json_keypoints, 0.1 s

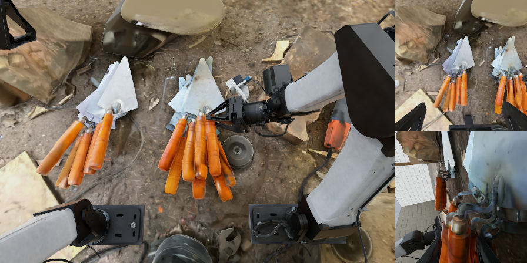R 261 -47 106, -1 92 -38, -7 -38 -92, 45. L 272 271 423, 44 -2 -90, 0 -100 2, 95. Camera 59 -4 667, 29 0 -96, -1 -100 0
{"right": {"points": [262.0, -157.4, 152.0, 263.7, -34.2, 135.9, 259.0, -58.9, 76.3]}, "left": {"points": [218.3, 273.6, 530.5, 271.6, 213.9, 424.3, 271.6, 328.4, 421.7]}}

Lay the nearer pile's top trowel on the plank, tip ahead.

{"right": {"points": [266.0, -151.1, 152.5, 266.3, -28.1, 136.1, 262.3, -52.3, 77.4]}, "left": {"points": [218.2, 273.6, 530.5, 271.5, 213.8, 424.3, 271.5, 328.4, 421.7]}}
